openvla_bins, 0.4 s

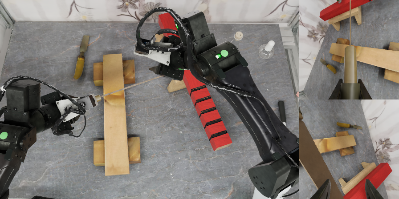R 18 -110 779, -58 -9 81, 21 -98 5, 54. L -190 14 770, 48 -24 84, 32 94 9, 25. Camera 958, -1 -40 -92

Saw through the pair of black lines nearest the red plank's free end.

168 126 157 73 165 234 209 172 158 93 93 140 107 0
